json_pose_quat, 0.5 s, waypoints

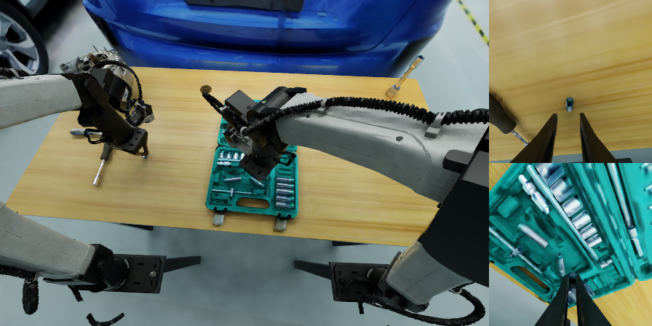R 261 -31 60, 3 3 -100, 79 -61 1, 11. L 320 327 38, 0 0 -100, -27 -96 0, 31. Camera 56 -3 548, 42 3 -91, 3 -100 -1
{"right": {"position": [0.261, -0.031, 0.060], "rotation": [0.006, -0.898, -0.439, -0.021], "gripper": 0.011}, "left": {"position": [0.320, 0.327, 0.038], "rotation": [0.000, 0.990, -0.138, 0.002], "gripper": 0.031}}

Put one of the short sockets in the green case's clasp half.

{"right": {"position": [0.259, -0.037, 0.024], "rotation": [0.001, -0.899, -0.438, -0.006], "gripper": 0.000}, "left": {"position": [0.324, 0.327, 0.006], "rotation": [0.002, 0.990, -0.140, 0.010], "gripper": 0.032}}
